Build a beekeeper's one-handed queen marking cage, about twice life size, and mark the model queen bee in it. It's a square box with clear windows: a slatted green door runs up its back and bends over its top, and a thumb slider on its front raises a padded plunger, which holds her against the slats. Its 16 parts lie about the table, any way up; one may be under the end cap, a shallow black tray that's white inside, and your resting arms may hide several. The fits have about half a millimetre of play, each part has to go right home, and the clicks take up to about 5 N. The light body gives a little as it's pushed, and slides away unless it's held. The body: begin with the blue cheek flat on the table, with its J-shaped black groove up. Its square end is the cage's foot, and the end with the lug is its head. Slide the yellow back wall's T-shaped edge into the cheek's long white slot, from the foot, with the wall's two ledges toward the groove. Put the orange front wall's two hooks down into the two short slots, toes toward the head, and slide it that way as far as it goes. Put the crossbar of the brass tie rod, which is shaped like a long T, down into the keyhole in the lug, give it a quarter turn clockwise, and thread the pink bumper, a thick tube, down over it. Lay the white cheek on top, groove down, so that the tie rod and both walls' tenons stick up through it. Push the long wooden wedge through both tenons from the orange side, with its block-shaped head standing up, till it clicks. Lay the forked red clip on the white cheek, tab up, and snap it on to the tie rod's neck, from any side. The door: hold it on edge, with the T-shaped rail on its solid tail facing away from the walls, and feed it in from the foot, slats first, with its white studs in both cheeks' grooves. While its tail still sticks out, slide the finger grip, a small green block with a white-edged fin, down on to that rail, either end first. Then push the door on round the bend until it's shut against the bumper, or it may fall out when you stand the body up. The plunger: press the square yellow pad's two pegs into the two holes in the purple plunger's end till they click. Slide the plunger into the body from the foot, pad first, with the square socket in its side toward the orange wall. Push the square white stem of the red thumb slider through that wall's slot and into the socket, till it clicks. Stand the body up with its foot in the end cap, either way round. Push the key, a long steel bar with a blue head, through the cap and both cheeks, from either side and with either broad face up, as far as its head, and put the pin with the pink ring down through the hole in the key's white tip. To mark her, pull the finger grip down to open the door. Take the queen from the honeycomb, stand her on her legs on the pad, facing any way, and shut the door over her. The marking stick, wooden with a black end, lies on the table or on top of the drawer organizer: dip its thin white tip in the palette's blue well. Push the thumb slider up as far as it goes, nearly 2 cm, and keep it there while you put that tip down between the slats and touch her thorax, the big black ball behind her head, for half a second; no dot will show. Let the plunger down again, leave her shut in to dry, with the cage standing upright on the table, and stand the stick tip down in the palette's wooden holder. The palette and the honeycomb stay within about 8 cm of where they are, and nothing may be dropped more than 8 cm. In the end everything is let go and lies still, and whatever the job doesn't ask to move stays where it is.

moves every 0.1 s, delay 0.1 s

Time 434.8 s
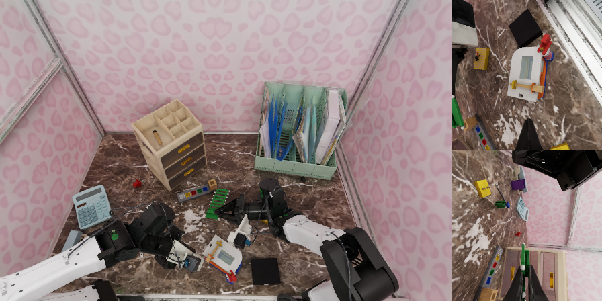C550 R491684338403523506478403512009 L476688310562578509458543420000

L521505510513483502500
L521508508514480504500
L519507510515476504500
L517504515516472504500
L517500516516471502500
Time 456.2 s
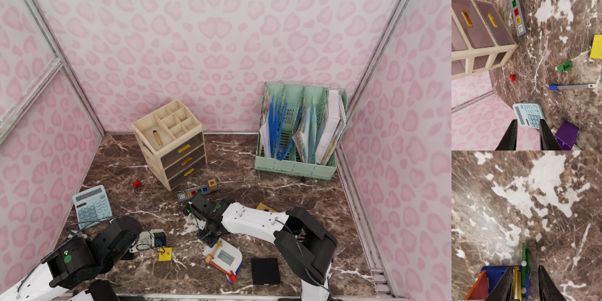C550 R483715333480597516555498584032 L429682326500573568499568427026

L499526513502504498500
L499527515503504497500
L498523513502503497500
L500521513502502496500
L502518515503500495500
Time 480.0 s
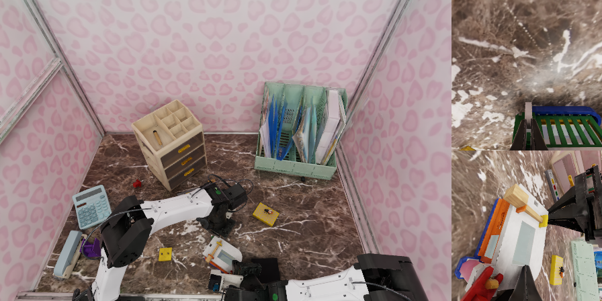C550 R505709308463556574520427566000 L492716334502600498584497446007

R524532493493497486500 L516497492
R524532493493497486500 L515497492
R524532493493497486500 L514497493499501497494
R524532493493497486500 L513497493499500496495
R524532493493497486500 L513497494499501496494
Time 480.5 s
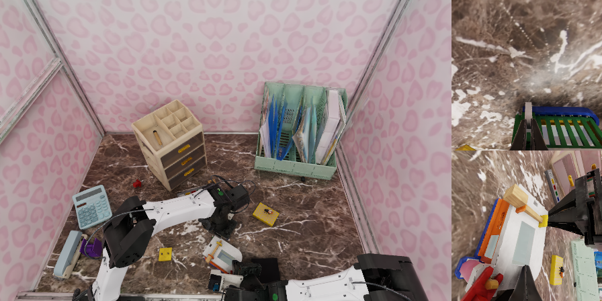C550 R505709308463556574520427566000 L493716333501600499584499447007

R524532493493497486500 L512497494499501496495
R524532493493497486500 L512497493499501497495
R524532493493497486500 L511497493499501497495
R524532493493497486500 L510497495499501497495
R524532493493497486500 L505498498
R524532493493497486500 L502498500
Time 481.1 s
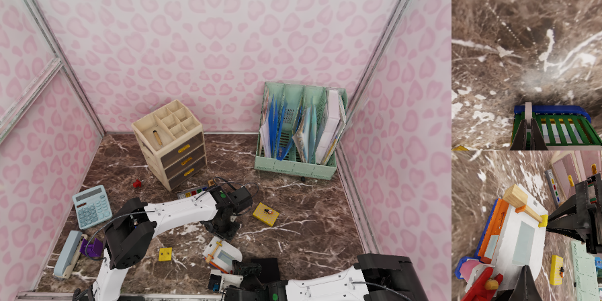C550 R505709308463556574520427566000 L495715331502600498584497446007

R524532493493497486500
R524532493493497486500
R524532493493497486500
R524532493493497486500 L500499502501499500495
R524532493493497486500 L501500503502499501495
R524532493493497486500 L507499500
R524532493493497486500 L513499496
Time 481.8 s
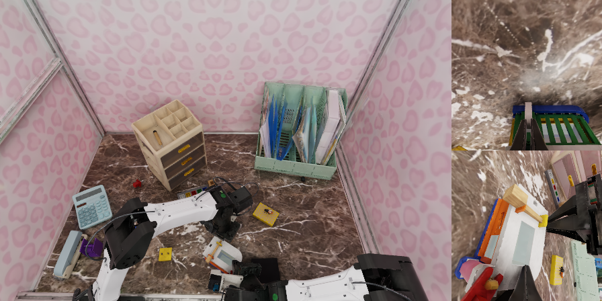C550 R505709308463556574520427566000 L496715331503600498584497446007

R524532493493497486500 L517499493503500502495
R524532493493497486500 L519499491503500501495
R524532493493497486500 L518500493503500502495
R523532493493497486500 L513501495503499502495
R524532493493497486500 L509502498503499503495
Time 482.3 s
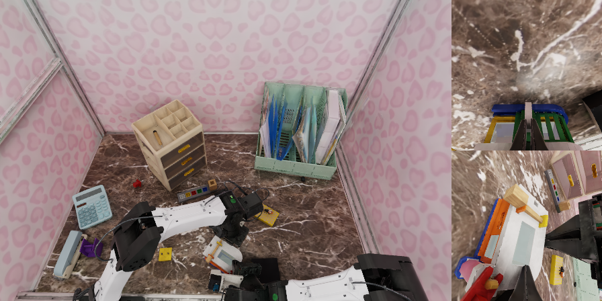C550 R505709308463556574520427566000 L503714327503600498584496445007

R524532493493497486500 L503501501503499502495
R524532493493497486500 L502501502503499502494
R524532493493497486500 L501501501503500502495
R524532493493497486500 L502501501503500501494
R524532493493497486500 L503501500
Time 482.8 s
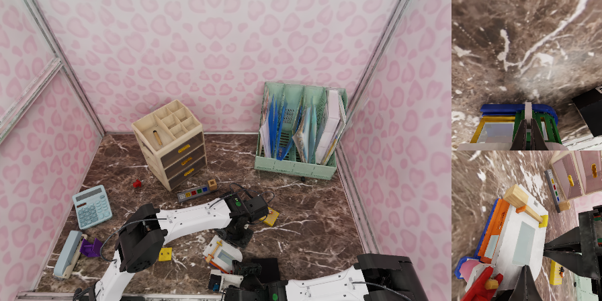C550 R505709308463556574520427566000 L506714325503600497584496446007

R524532493493497486500 L505501498502501500494
R524532493493497486500 L506501498
R524532493493497486500 L506501498
R523532493493497486500 L506501498
R524532493493497486500 L506501498
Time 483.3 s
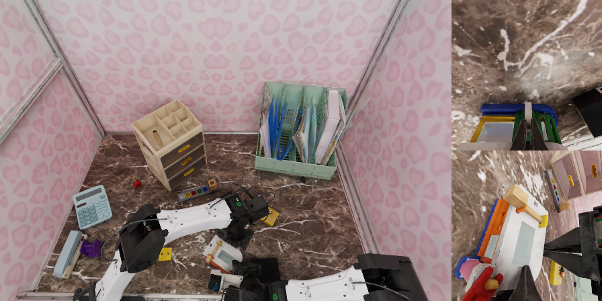C550 R505709308463556574520427566000 L506714325502600498584497446007

R524532493493497486500 L506501498
R524532493493497486500 L505501498
R523532493493497486500 L505501498
R523532493493497486500 L505501499
R523532493493497486500 L505501499
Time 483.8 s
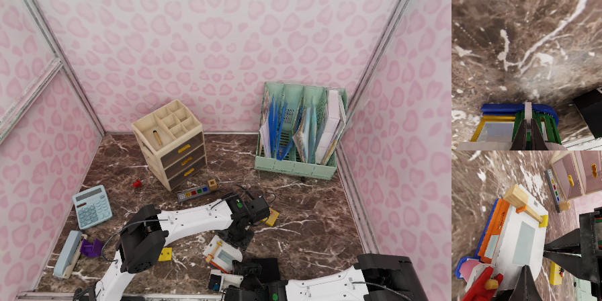C550 R505709308463556574520427566000 L506715325501600499584498445007

R524532493493497486500 L502501501
R524532493493497486500 L499501502500500499494
R523532493493497486500 L497502504
R523532493493497486500 L497502504500500500494
R523532493493497486500 L494502505
R524532493493497486500 L491503506500500501495
R523532493493497486500 L489503508
R524532493493497486500 L489503507
R524532493493497486500 L489503507
R524532493493497486500 L489502507
R523532493493497486500 L489501507
R523532493493497486500 L489501507
R524532493493497486500 L490500505
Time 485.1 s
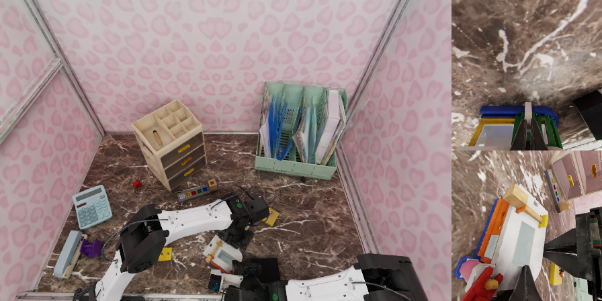C550 R505709308463556574520427566000 L506715325502600498584497445007

R524532493493496486500 L490500505
R524532493493497486500 L491499505502499503494
R524533493493497486500 L492500504502499503494
R524534493493496485500 L493499504502499503494
R524532493493497486500 L493500504502499503495
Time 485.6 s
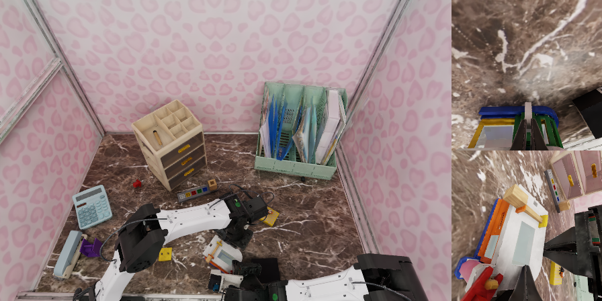C550 R505709308463556574521427565000 L506715325504600497583495445007

R524532493493496486500 L493500504502499503494
R523533493493496486500 L493500504502499503495
R524533493493496486500 L494500503502499503494
R524534492493496485500 L494500503501500503494
R524533492493496485500 L495500503
R524533492493496485500 L495499502
R524533493493496485500 L496499502
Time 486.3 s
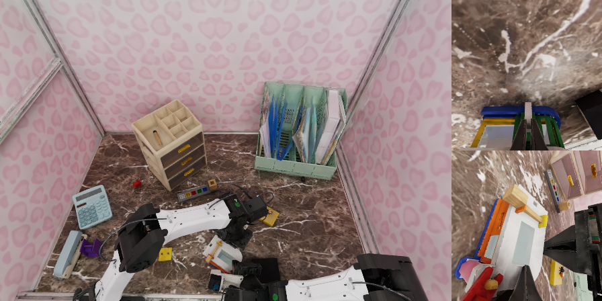C550 R505709308463556574521427565000 L505715325503600498584497445007

R524533493493496485500 L497499501
R524533493493496485500
R523533492493496486500 L503499498
R523533492493496486500 L504499497
R524533492493496485500 L504499497
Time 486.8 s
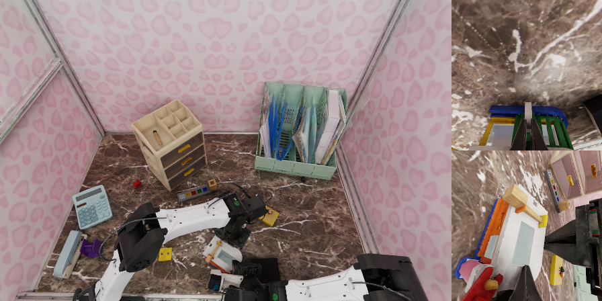C550 R505709308463556574521427565000 L503715326500600500584500446007

R524533493493496485500 L504499498
R524532493493496486500 L504499498
R524532493493496486500 L504500498
R524533492493496485500 L504500498
R524534492493496485500 L504501498
R524534493493496485500 L504501498
R524533493493496485500 L507500496499500497494
R524533493493496485500 L510500495498501496494
R524533492493496485500 L512500494498501495494
R524533492493496485500 L512500496498501495494
R524533492493496485500 L513500495499501496494
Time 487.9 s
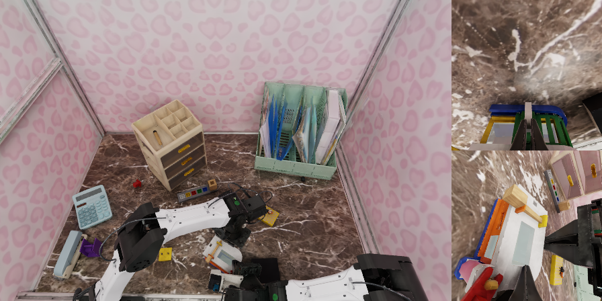C550 R505709308463556574521427565000 L503715326500600499584500445007

R524533493493496485500 L514500494499500496494
R524533493493496485500 L516501493499500496494
R524533493493496485500 L517502492499500496494
R523533492492496485500 L515502493499500496494
R523533492492496485500 L512502495499499496494
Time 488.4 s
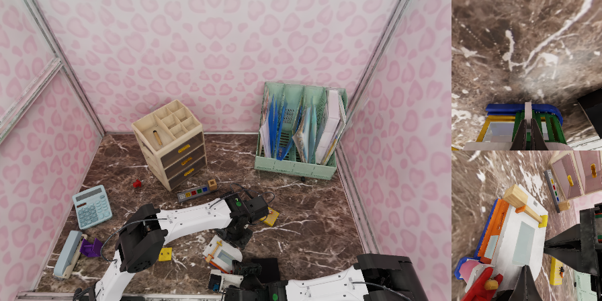C550 R505709308463556574521427565000 L505714325500600499583499444007

R523532492493496486500 L511503496499499496495
R523532492493496486500 L510503497499499496494
R523532492492496486500 L510502497499499496494
R524533493493496485500 L510503497499499496494
R524533492493496485500 L510503496498499497494
R523533492493496485500 L508503497499500497494
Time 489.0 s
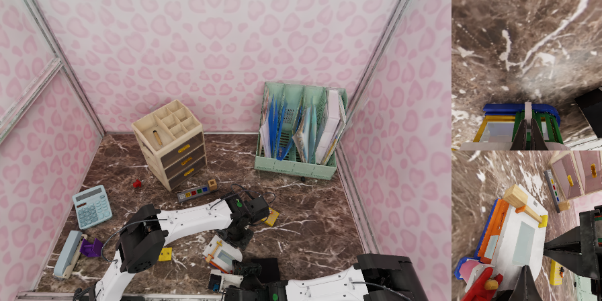C550 R505709308463556574521427565000 L506714325501600499583499444007

R524533492493496485500 L506502498
R524532493493496486500 L506501498
R524532493492496486500 L506501498
R524533493493496485500 L505501498
R524534492493496484500 L505501498
R524534491493496485500 L505501498
R523533492492496485500 L505501498
R524532493492496486500 L505501498
R524533493493496485500 L503502499500500500494
R523533491492496485500 L501503499500500501494
R523534491493496485500 L501503499
R523533492493496485500 L501501499
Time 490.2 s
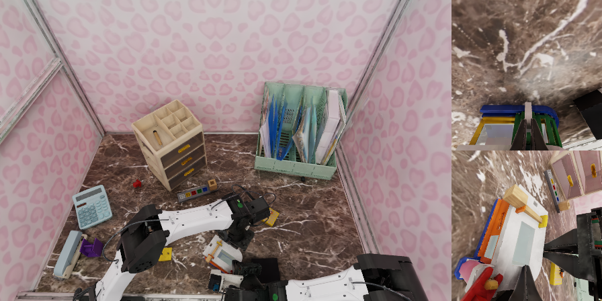C550 R505709308463556574521427565000 L506715325501600499583499445007

R524532493493496485500
R524532493493496485500
R524532493492496485500
R524533492492496485500
R523533492493496485500
R523534491493496485500
R523533492492496485500
R524532493492496485500
R524532493493496485500 L499499500
R523533491493496485500 L498499501500499501494
R523534491493496485500 L498499501500499501535
R524533492492496485500 L498499501500500501535
R524532493492496485500 L495499502500500502523
R524532493493496485500 L486498507501499505500
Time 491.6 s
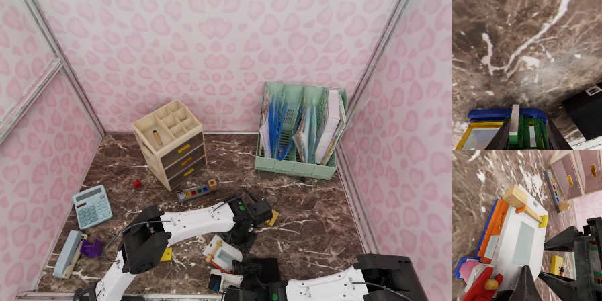C550 R505709308463556574521427565000 L510716323505600498583495444040

R523533492493496485500 L483498508501498506500
R523534491493496485500 L483498508501498506500
R519527493494497488500 L485498507501499505500
R515521495495498491500 L486498506501499505500
R511515497496498493500 L488498505501499504500
R508512498497499495500 L491498504501500503500
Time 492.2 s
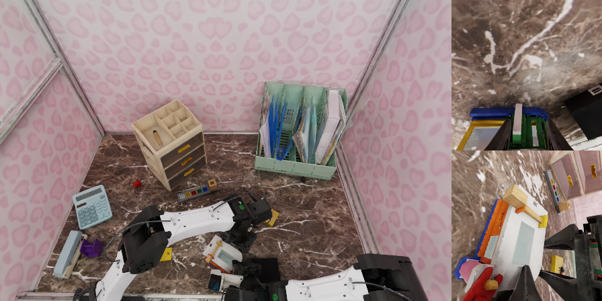C550 R505709308463556574521427565000 L508716323504600497583496445040

R508512498498499494500 L494498502
R506509498498499495500 L497498501
R504506499499499497500 L498498500
R503504499499499498500 L499498500
R501502500500500499500 L500498500
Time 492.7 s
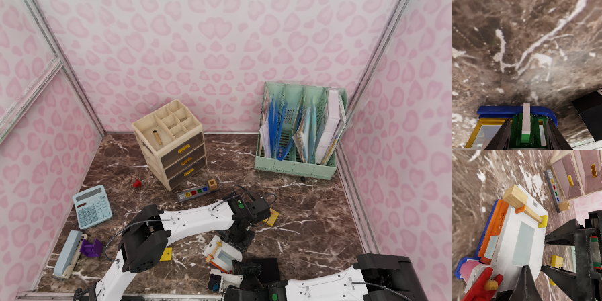C550 R504709308463556574521427565000 L507716324501600498584498445040

L500498500
R501499500 L500498500
R501496500 L500498500
R501495500 L500498500
R501496500
R502498500 L500498500
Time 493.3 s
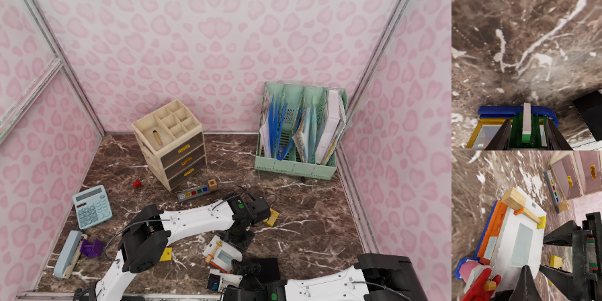C550 R504708308463556574520427565000 L506716324501600498583498445040

R502500500
R502500500
hold
hold
hold
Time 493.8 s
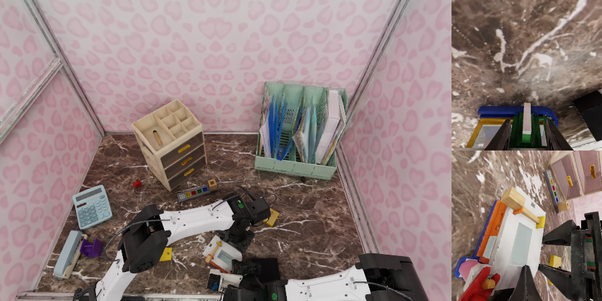C550 R504708308463556574520427565000 L506716324501600498583498445040

hold
hold
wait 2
L501486500
L500471500
L501463500
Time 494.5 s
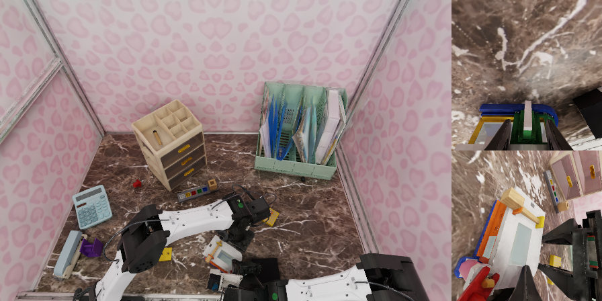C550 R504708308463556574520427565000 L506714324500600498583499445040

L488463500501498499500
L472471498500496500500
L468483497499496502500
L464492498499495503500
L463500498499494502500
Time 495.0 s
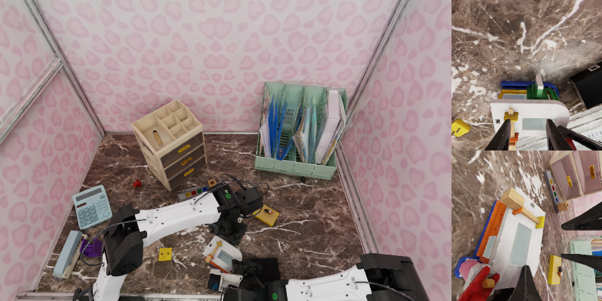C550 R504708308463556574520427565000 L499701325503600499585497448040

L458504496499493502500
L474501500500495500500
L477499503502495498522
L475500502502495498522
L462502500501494500511
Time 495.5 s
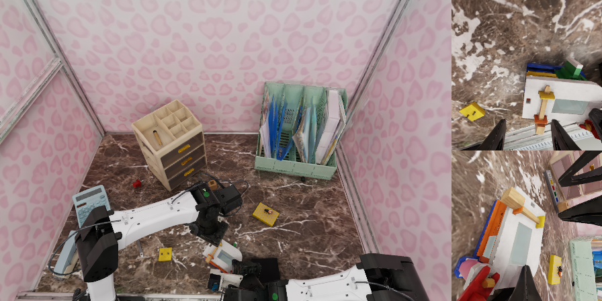C550 R504708308463556574520427565000 L484700323500600498589499454056

L476500502501495499500
R502488497 L476500503501496499500
R504476494 L473502502501496499500
R504465492499501501500 L462503500500495500500
R502470496 L474501501501496500500
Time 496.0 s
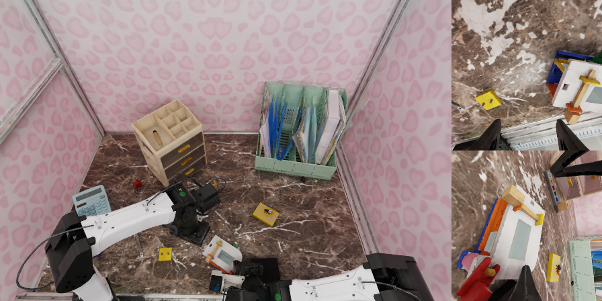C550 R505705307462557573519428566000 L469699323501600498592499462061

R508482505497506500500 L475500501501497500500
R515492513495510499500 L471502500500497500500
R515492517492512502500 L460503499500495501500
R508490512493509503500 L472501500500497501500
R506490510492508504500 L473500499500498501500
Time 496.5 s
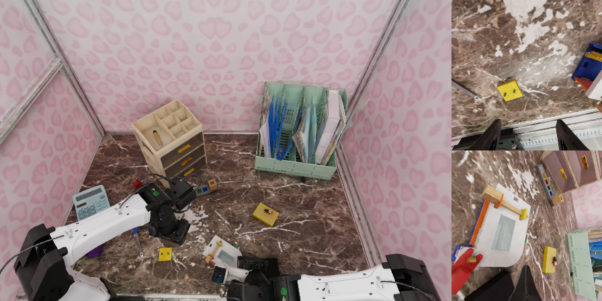C550 R509699309467560573527432568000 L455698323502600499595498470061

R506491510491509504500 L469502499499498502500
R509489515490512505500 L458503498498495502500
R505490510492508505500 L470501497498498502500
R505491509492508505500 L470501496498499502500
R506491510491508505500 L467502496498499502500
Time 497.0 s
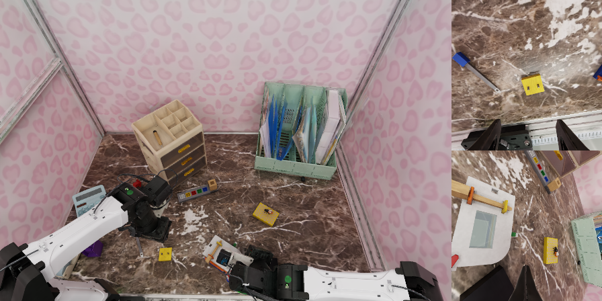C550 R513698314474566570539441571000 L443696324503600501597498477061

R508489514489511506500 L457502495498496502500
R503489510492507505500 L470502496498498502500
R503490508492507505500 L471501496498500502500
R505491509491508505500 L468503496497499502500
R508489514489511506500 L458502495497497502500
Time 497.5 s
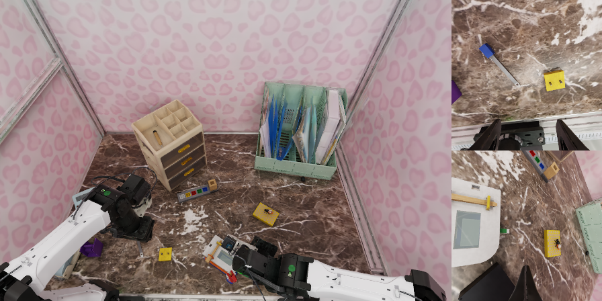C550 R517696318479572566550450571000 L429695324502600502599498484061

R504490510492507505500 L471502495497499501500
R503491509491506505500 L472501495497501501500
R504493509490507505500 L468502496496500501500
R507490514489510506500 L459501496497498501500
R503491510492507505500 L472502496
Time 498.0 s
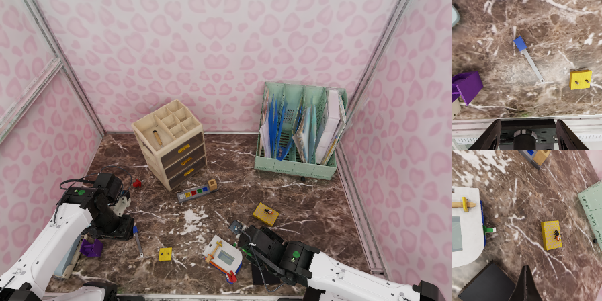C550 R521694323483578560562461568000 L414694323501600502600499493061

R503492509492506505500 L473501497498502500500
R505492510491507505500 L469501497497501500500
R508490514489510505500 L460500498498498499500
R503490510492506504500 L473500500
R502492509492506505500 L473498503499502499500
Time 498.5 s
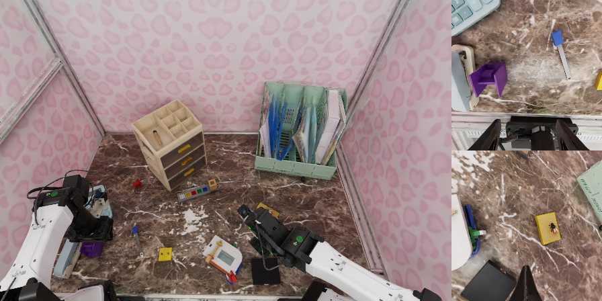C550 R525692328486583553573472563000 L399694321500600500600500501061

R505493510491507505500 L469497504499501499500
R508491514490510506500 L461497504499498499500
R504491511492507505500 L471498505
R504491511490508506500 L479507505499502500500
R506491512489509506500 L484514505
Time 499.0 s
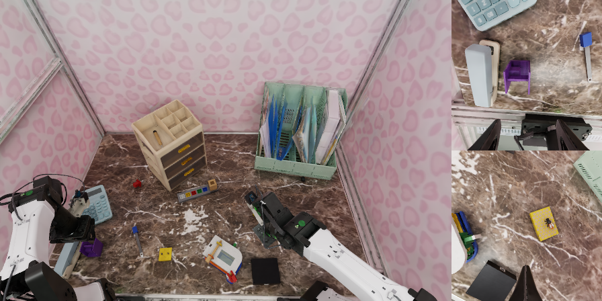C550 R529690332487588546581482556000 L387693321500600500600500506061

R507491514489510506500 L484517506500501500500
R505492510491508505500 L489521506
R503493507492506505500 L493521506
R503494506493505504500 L496519506
R503494506494504504500 L496517506
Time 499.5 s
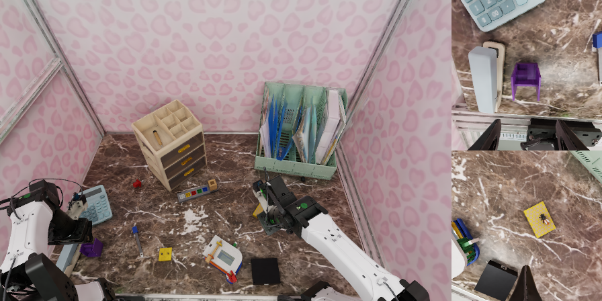C550 R532689337488592538588492547000 L383697321500600499600500505061

R502494506495504503500 L496516506
R502494506495503503500 L497516506
R501494507496503503500 L497516505
R501494506496503503500 L497515505
R500495504497502502500 L498512505
